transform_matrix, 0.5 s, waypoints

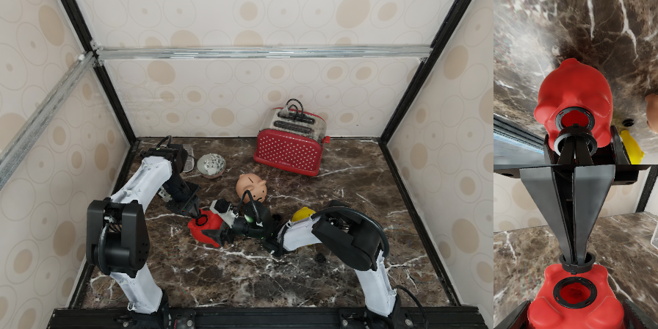R 274 174 105, 30 92 -25, 95 -31 -1, 77. L 290 221 130, -10 -29 -95, 88 -48 6, 1. Camera -141 60 879, 64 0 -77, -1 -100 0
right matrix: 0.082 0.952 0.295 0.274 0.234 -0.307 0.923 0.174 0.969 -0.006 -0.248 0.105; gripper: 0.077
left matrix: 0.473 0.876 -0.095 0.290 0.829 -0.479 -0.290 0.221 -0.300 0.058 -0.952 0.130; gripper: 0.001

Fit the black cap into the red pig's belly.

right matrix: 0.081 0.950 0.302 0.275 0.233 -0.313 0.921 0.174 0.969 -0.004 -0.247 0.105; gripper: 0.037
left matrix: 0.460 0.882 -0.099 0.288 0.829 -0.467 -0.307 0.214 -0.317 0.060 -0.946 0.124; gripper: 0.000
